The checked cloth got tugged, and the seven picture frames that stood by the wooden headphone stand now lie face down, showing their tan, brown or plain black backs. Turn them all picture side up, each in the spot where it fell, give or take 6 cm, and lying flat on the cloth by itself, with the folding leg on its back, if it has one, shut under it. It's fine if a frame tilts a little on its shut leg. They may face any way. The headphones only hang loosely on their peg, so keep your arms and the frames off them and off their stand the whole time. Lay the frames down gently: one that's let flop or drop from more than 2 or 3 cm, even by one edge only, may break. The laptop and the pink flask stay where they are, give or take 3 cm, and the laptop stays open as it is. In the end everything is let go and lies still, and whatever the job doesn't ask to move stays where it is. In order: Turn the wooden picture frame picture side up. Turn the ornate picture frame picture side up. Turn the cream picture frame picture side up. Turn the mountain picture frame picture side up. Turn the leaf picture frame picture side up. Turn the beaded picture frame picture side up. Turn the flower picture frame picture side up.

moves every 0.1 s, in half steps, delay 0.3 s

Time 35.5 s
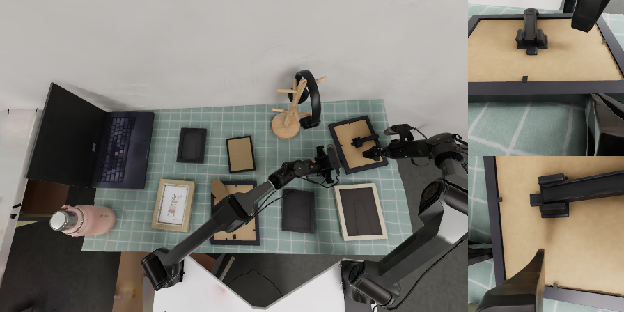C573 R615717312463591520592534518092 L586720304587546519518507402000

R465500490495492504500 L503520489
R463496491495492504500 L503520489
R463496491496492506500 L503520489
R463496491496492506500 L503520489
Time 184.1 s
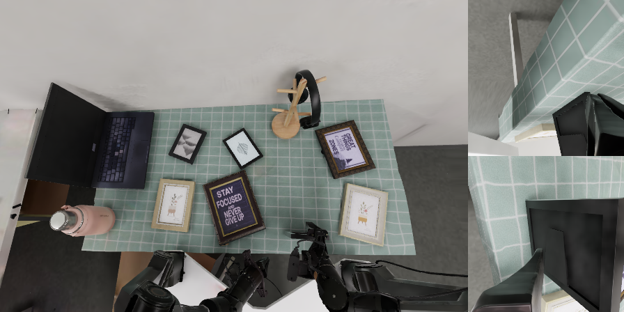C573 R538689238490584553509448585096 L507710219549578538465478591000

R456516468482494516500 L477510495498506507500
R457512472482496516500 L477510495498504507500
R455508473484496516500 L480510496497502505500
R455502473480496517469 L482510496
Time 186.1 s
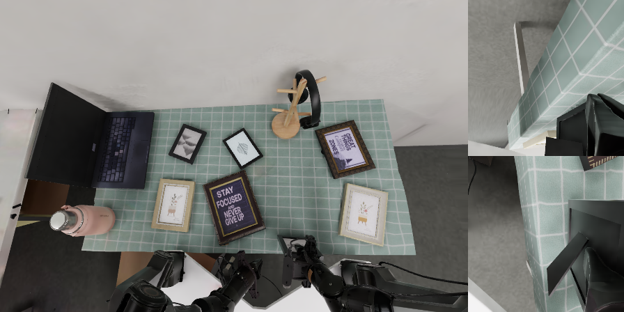C573 R532696229481593531510470595011 L502711218548580535470477593000

R503498503
hold
R503480516509504497490 L496500499501502502500
R503460528516508497490 L491500497501504502500
R505466547527516493490 L491500497
R506480557533518491490 L491498499
R507500565539522489490
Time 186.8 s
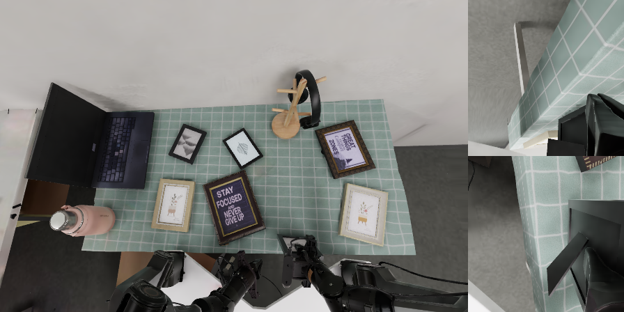C573 R532693231482592535512467594011 L502711218548580535471477593000

R506512568541522489490
R504520568541522489490
R506526570540522487490
R508534569537522486490
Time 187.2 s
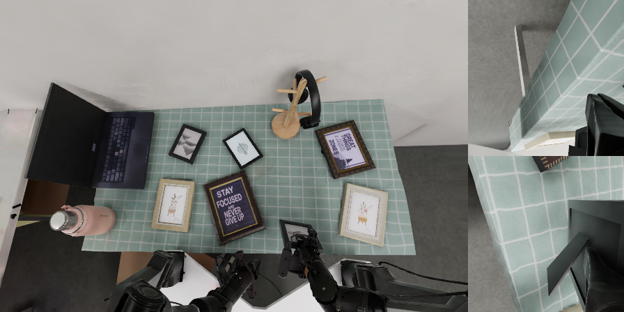C573 R532692240491584553521449584011 L501711218548581535472477593000

R511540570537522484490
R508544563534520487490
R508546556532518487490
R506534538522512491490
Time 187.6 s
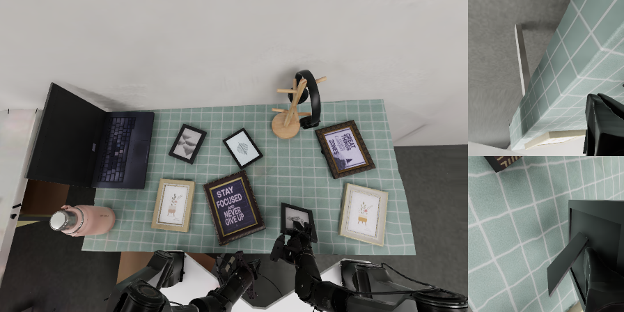C573 R532697249502574567525435572011 L501711218548580535472477593000

R508522523513506496490
R509516508504504499507
R509514501
R509516497497506499522
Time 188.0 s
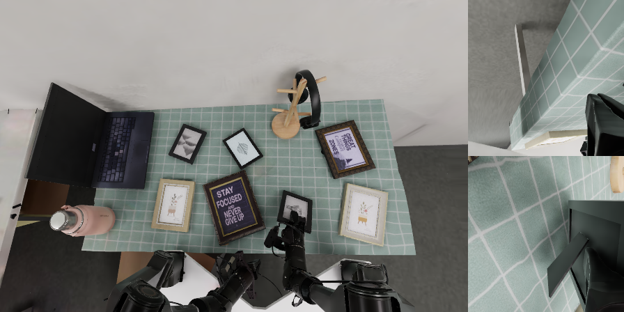C573 R532703257512562577525423558011 L501711218548580535472477593000

R509518495497508497521
R509522497496510493537
R515522501497514491526
R520526504496514489536
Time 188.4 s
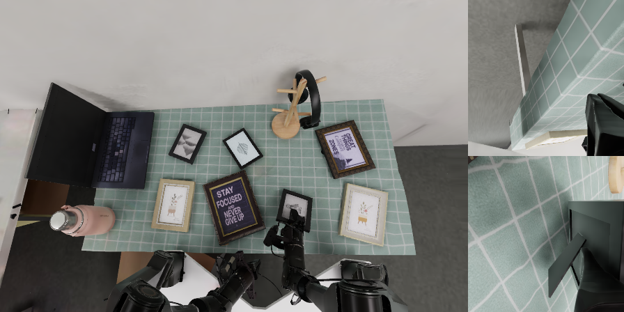C573 R532705257512563577526423558030 L501711218548580535472477593000

R521528508498512486524
R524528509498512486530
R522526510498510488519
R509518482497508491510
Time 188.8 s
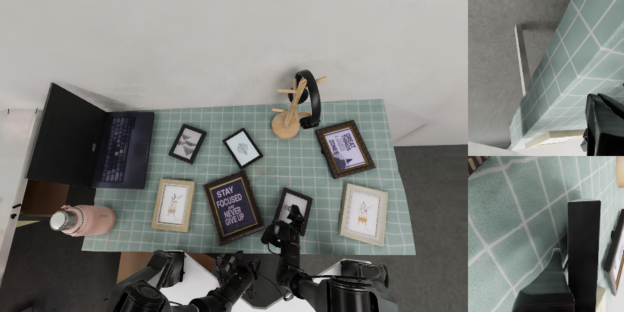C573 R531708258517563575527423558072 L501711218548580535472477593000

R496510455497506492500
R490506438498504494500
R491502440500502494500
R501502460502502493500
